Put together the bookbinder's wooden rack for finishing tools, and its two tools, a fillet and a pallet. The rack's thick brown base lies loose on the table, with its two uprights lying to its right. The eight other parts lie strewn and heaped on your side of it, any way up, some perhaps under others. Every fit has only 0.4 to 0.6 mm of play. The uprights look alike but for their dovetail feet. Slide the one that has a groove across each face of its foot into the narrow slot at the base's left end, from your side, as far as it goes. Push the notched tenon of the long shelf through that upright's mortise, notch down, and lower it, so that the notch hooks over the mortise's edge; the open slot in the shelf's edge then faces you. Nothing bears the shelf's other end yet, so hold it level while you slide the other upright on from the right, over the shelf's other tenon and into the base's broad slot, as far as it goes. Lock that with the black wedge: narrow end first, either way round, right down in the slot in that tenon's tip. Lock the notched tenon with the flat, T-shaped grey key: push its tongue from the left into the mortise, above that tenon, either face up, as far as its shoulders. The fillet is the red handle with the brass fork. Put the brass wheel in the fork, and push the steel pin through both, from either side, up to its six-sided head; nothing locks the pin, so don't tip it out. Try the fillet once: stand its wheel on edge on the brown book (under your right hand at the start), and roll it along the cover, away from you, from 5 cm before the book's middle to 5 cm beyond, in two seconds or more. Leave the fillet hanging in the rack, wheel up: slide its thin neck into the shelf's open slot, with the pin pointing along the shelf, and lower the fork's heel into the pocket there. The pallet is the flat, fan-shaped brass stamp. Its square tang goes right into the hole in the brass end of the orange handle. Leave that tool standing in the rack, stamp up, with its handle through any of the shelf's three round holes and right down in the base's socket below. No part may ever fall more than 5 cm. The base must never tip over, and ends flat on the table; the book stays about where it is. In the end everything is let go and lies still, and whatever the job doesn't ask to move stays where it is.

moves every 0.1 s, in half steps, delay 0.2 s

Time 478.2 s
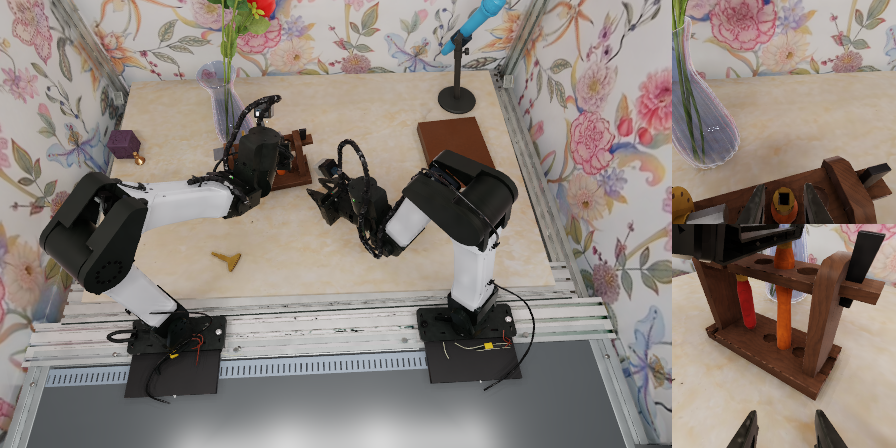C562 R486688377430528566568501573036 L466668396505536593600501494027

L465520445483516527500
L459540443475526539500
L461546444471532544500
L462550445470536545500
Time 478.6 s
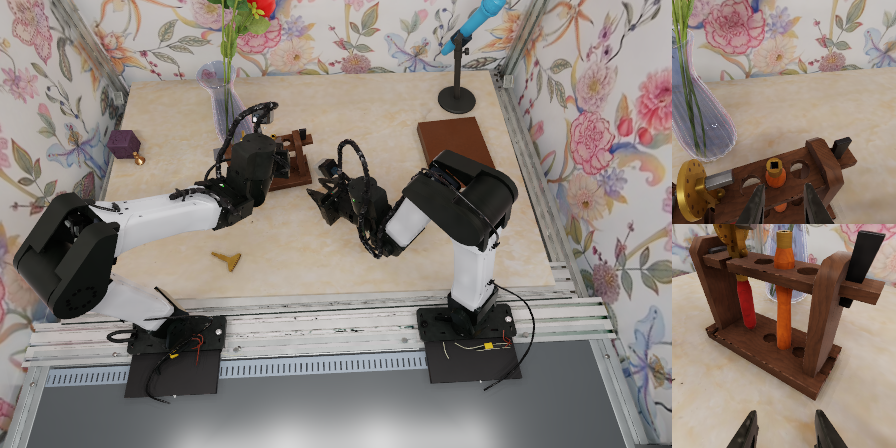C562 R486688377430528566568501573036 L465664388511538592599506486027

L467554443469540547500
L468558439467542548500
L468558439467542548500
L467558436467544548500
